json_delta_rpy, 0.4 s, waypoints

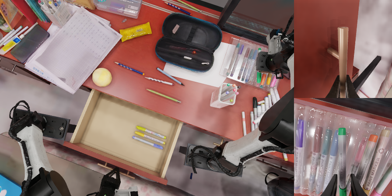R 374 -442 202, 18 1 -98, 7 -100 0, 22. L -124 21 68, 70 -10 -71, -70 11 -71, 9. Camera 28 -74 1027, 17 3 -99, 20 -98 0

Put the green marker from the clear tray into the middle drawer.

{"right": {"position": {"x": -2.1, "y": 2.4, "z": -8.3}, "rotation": {"roll": -0.2, "pitch": -0.1, "yaw": -0.2}}, "left": {"position": {"x": 0.4, "y": -0.1, "z": 0.0}, "rotation": {"roll": 0.0, "pitch": 0.3, "yaw": -0.3}, "grip": 0.00}}
